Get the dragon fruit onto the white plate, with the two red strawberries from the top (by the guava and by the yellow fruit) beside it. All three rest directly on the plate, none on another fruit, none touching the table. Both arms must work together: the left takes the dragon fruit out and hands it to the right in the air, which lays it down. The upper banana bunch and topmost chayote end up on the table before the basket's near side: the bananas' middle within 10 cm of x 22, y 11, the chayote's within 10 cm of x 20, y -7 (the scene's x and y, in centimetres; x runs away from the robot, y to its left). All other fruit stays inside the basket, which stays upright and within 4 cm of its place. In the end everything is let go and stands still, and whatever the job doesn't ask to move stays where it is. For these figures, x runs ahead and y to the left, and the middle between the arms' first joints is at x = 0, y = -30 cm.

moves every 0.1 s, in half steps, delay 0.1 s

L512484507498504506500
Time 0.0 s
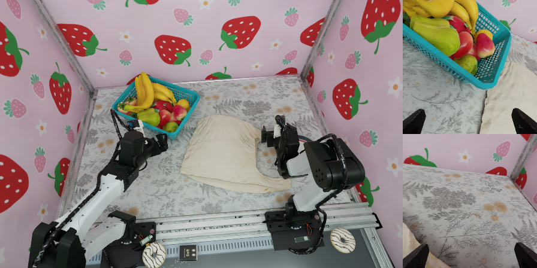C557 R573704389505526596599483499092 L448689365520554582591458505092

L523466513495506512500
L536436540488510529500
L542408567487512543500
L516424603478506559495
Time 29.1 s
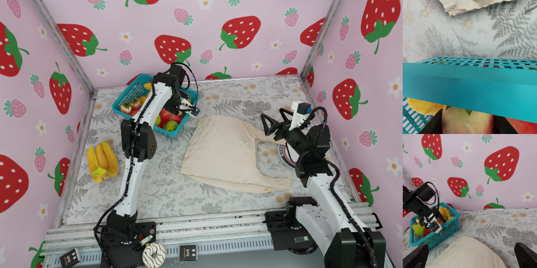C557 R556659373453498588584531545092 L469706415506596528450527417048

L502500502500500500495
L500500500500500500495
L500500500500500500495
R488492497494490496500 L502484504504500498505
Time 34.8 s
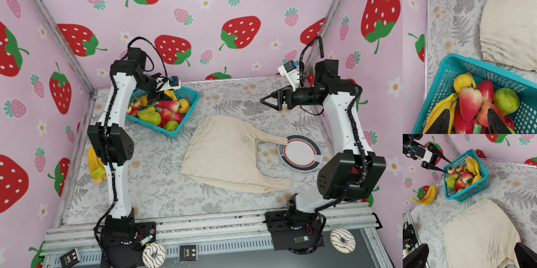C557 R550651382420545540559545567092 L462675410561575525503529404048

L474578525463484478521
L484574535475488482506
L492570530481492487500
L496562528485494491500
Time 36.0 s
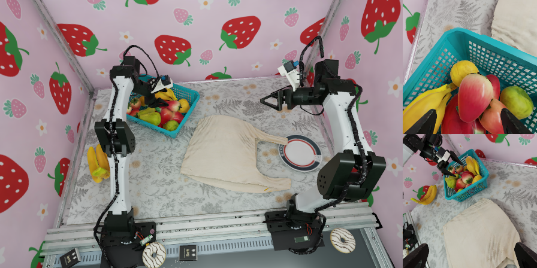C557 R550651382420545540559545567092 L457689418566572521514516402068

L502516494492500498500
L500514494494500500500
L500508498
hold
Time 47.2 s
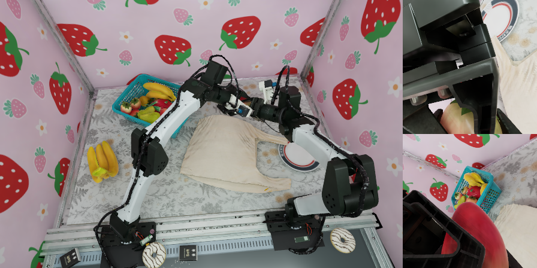C557 R530668388422528555549582528049 L538667387582556511456575450054

R502498500502500500505 L502502496
L502504496
L502504496
L502506496
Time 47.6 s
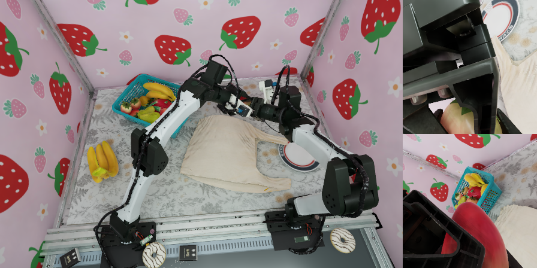C557 R530667388421528555549582529049 L538666387582556512456575450054

L502506496
L500506496
L500506496
L500506496496502500516
L500506496498502500516
L500506498498502500511
R496506494 L500506504
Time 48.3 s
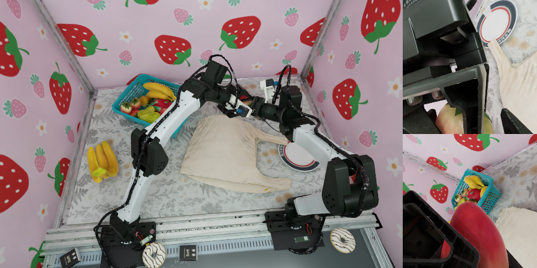C557 R530667389422527557550582529049 L539666385583555509456574450069

R494506494 L500506506
R496504494 L500506506
R496504494 L482494505
R496504494 L464482502
R496504494 L432464498500496504500
R496502498 L406444492500494504500
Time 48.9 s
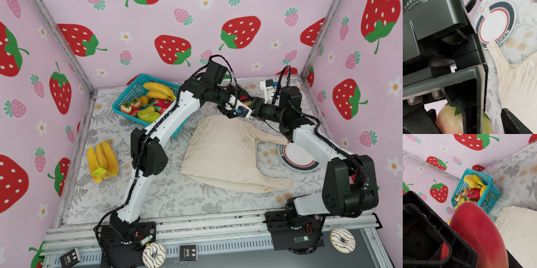C557 R530667388422527556550582529049 L537666384583556508455574449069

R518510497494510496500 L382450501495480510500
R538522496491520491500 L373466508489466515500
R573542490483540485500 L375498514482448525500
R599564490475554478500 L376526525476432533500
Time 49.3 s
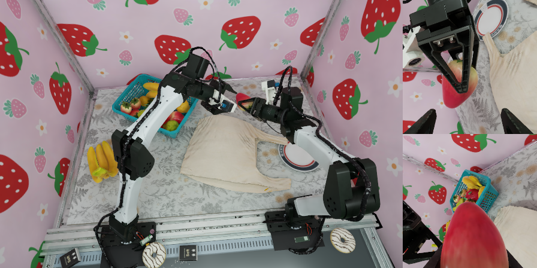C557 R534668387427530562554581525049 L519658385578560516459569440069

R621584487468568474500 L370546534472420538500
R635594488462576472500 L363548540472414540500
R645602485456582469500 L355548543474408540500
R649602483454586469500 L349546541474406540500
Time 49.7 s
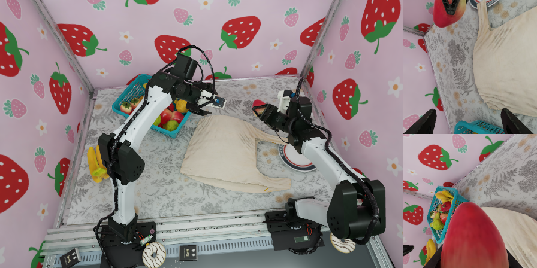C557 R553677385456546577567574494049 L502665389558576530474552419069

R652604479454586469500 L348546535476404541500
R652602473454588469500 L346544533477404541500
R654600469452588469500 L346544533481404543507
R654598467452588471500 L346546535483404543507
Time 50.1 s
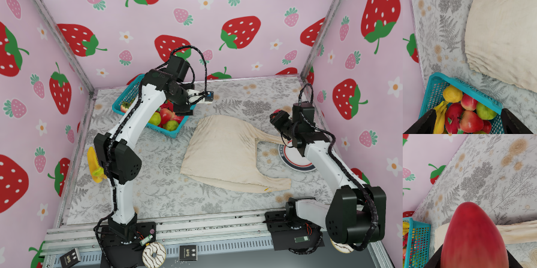C557 R573689383496564576567558454049 L482671392528589537504538407072

R642592469452580473500 L347556537485404545500
R630572472459574476500 L346574535483404549500
R599544480471558478500 L356576527483412547500
R579530483477546483500 L366568522485420545500
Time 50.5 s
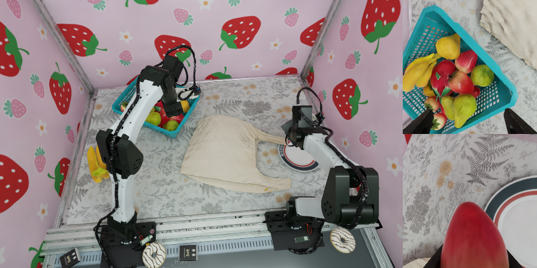C557 R592702379528578556551537423049 L463679397496594534536533413076

R551516485485530489500 L389550515492436540500
R533508490490520493500 L409536511494450534500
R519506491492514496500 L436522504496468528500
R512506493492510498500 L454512503499480522500
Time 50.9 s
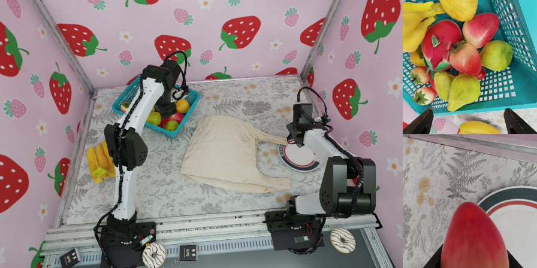C557 R597704378536578550545533417049 L452685399477594526553535423076

R512506495492508498500 L464510502499488518500
R510506495494508498500 L470508502499492516500
R508506494494506498500 L472510504499494514500
R506504494496506498500 L472510502499494514500
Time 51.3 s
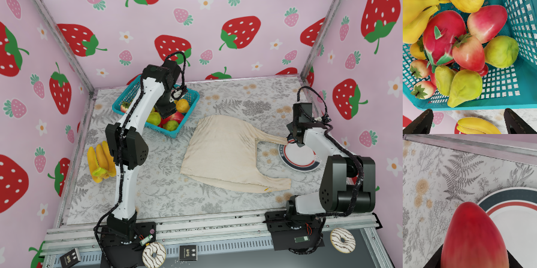C557 R598704378538579548543531415049 L451685399474593526555536425076

R504502496 L476510503497494512500
L482512501497496510500
L488510501498498506500
L496502502
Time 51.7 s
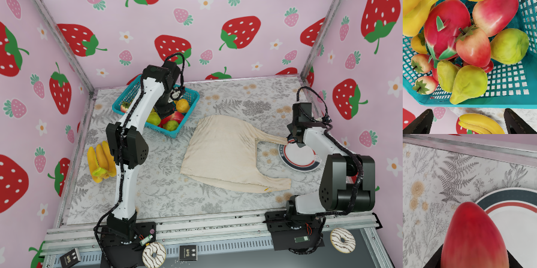C557 R599704377540579546542529414049 L448687399469592524555538426076

hold
hold
hold
R498516502 L494512502492502494495
R498532502 L488526505487504489495
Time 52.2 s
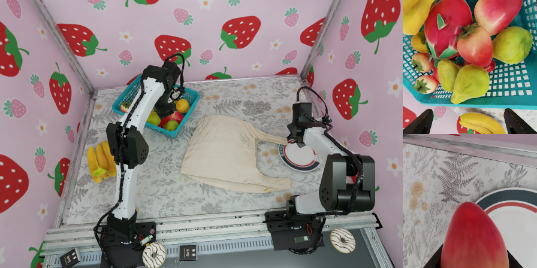C557 R599704377540579546542529414049 L447687400468592524555539426074

R498552504502500498500 L479546511479508483500
R496570502 L479562513473510478500
R498570502504500496500 L489568511479512481500
R498562508506500496500 L500566508485512485500
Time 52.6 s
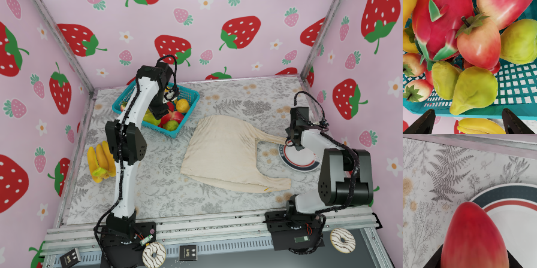C557 R599714376540580544541527413049 L440695402474595514558527423071

R497544512510500497500 L510554503491510489500
R495532514510500497500 L513542509497510490500
R495516510510500497500 L515524511500508492500
R496510508508498498500 L516514507502508492500
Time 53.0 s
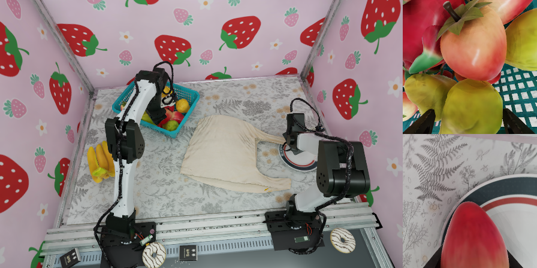C557 R599720378542578545541528413049 L440703402476597510557523421071

R496510502504498500516 L516504505502506492495
R496510500502498500516 L514502503500506494495
R494512496500498500511 L514492503500506494490
R494512494 L514492501500506494490
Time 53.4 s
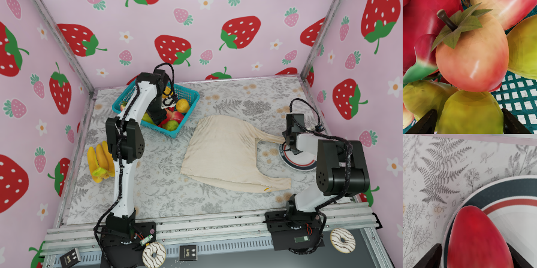C557 R599719378543577547541530414064 L440705402477597511556522421064

R494510494 L512492503502504494490
R496508496 L508492504502502496490
R496508496 L506492502502502498495
R496508494 L504492502502500498495
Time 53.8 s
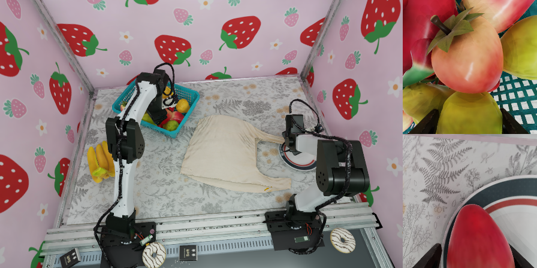C557 R599720378543576548541530414064 L441705402479597510556521420063

R496508494 L502494502502500498495
R496508494 L500494502502500500505
R496508494 L500494502
R496508494 L500494500
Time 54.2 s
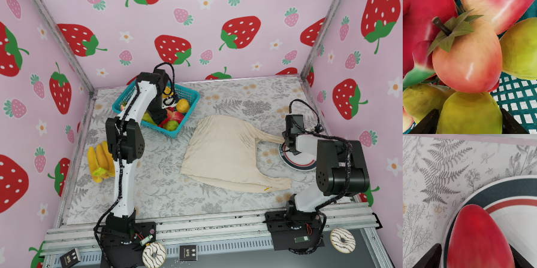C557 R599720379543576548541531414064 L441704402479597511556521420063

R496508494 L498494500
R496508494
R496508494
R496508494
R496508494
R487488483 L500480504506500500500
R476470470 L500464506510500499500
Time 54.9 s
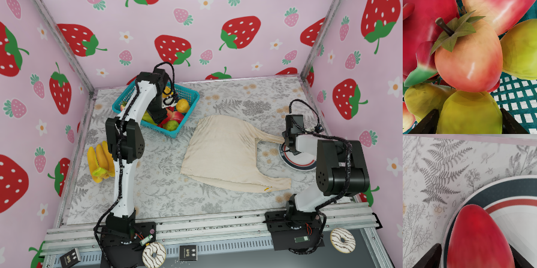C557 R599720378543576548541531414064 L441704403479597511556521420063

R455444457496492502500 L499446510514500499500
R443416456498488500500 L499432512518500497500
R424410471498466496500 L501412514524500497500
R413418483494450494500 L503402510524500497500
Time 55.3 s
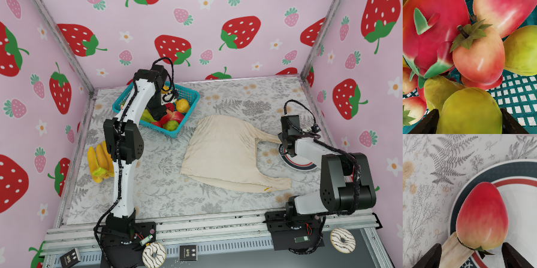C557 R589712372537578551550530419064 L442697405481596519556526421063

R398424500493430490500 L517402477521504491500
R385424511493416488500 L531408444517510487500
R375420516497408486500 L553428391507518480500
R371418518501404484500 L572442370504526474500
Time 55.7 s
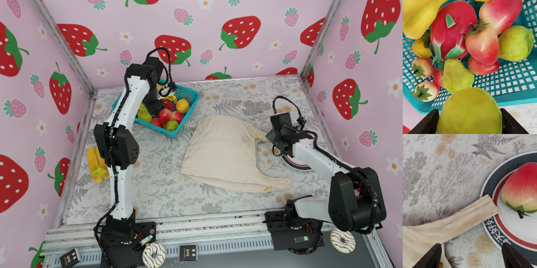C557 R571703373519579558579523443064 L443681396486595527555530422063

R365414518503402484500 L569478356498528468500
R361412518507400484500 L557508355494526464500
R357410519509398487500 L531548356492522463500
R353416517509398485500 L516568365492518463500
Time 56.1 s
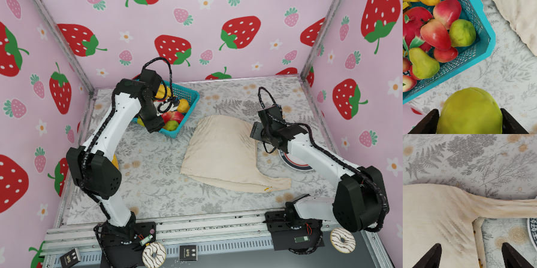C557 R549693375493578562598518488064 L449679369502597525549521415063

R345418519513398485500 L502584374492514461500
R338416520517398487500 L493590385494510462500
R334422524519402489500 L486588405496506464500
R330426526521404491500 L489584417496506468500
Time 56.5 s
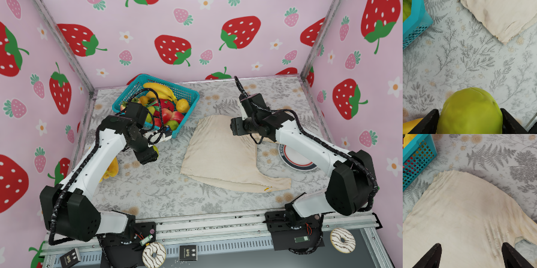C557 R524684379470578555592510537064 L445693345518597519549508413063

R328436532522410493525 L497564444498506474500
R328444534524416495525 L502552460497508478500
R331460542524426497513 L509532483499508482500
R335474546524434499500 L512520493499506488500
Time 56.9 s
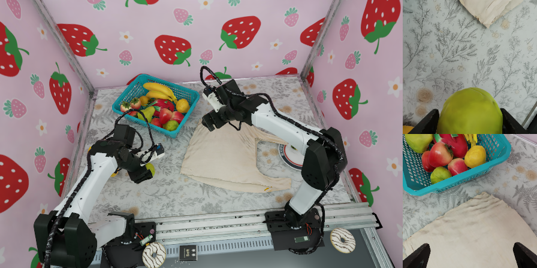C557 R496681386452576544569502572089 L442700336526595518549503413063

R344496557520446501500 L514512499499506490500
R352512563518456503500 L514512499498504492500
R374524562512470505500 L512512497496504492500
R394528560510480505500 L512514497496504494500
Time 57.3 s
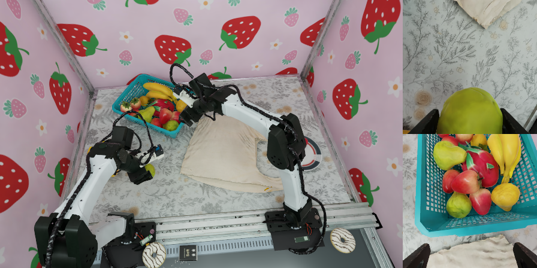C557 R472688397444574537551496586089 L442701337528594519548503412063

R423516543508488506500 L510512497496502494500
R444500533506492506500 L506508498
R467480516506494506500 L502506498
R477464509506494508500 L502504500
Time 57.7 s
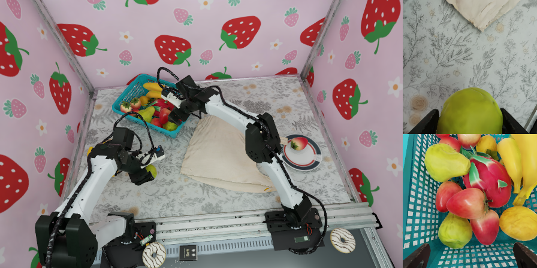C557 R462697403444575535548495587089 L444702336531593518547501412063

R488462501506494508500
R488462499506496508500
R488464499506496508500
R488464501506496508500
